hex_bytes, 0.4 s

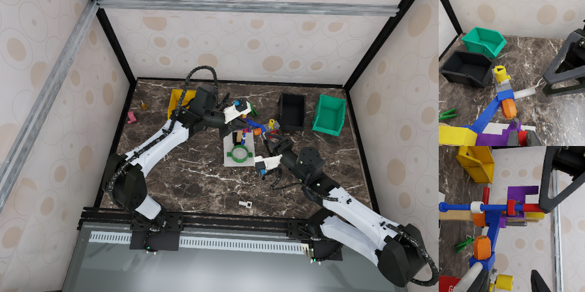R 167 738 416, -58 15 80, -5 -99 15, 36. L 85 703 453, 89 45 11, 11 2 -99, 9. Camera 978, 0 89 47, 100 0 0

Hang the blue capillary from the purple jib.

8008008008008008009CA8168317D4800800800FFF
